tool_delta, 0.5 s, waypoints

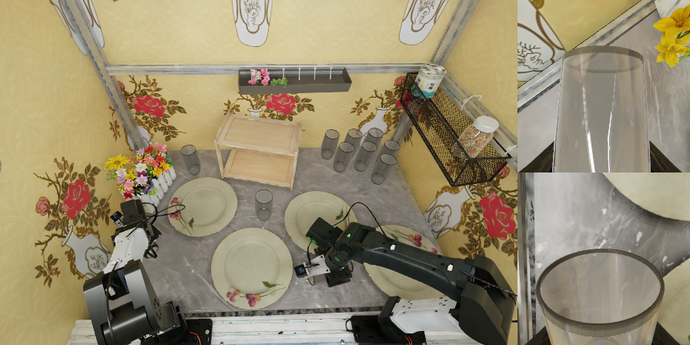R 200 812 277, -5 100 6, -26 -7 96, 65. L -410 820 378, -41 87 28, 58 0 82, 65. Camera 887, -1 77 64, 100 1 0

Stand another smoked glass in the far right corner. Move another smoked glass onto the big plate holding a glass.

R432619460458523561459 L408539438488489537459
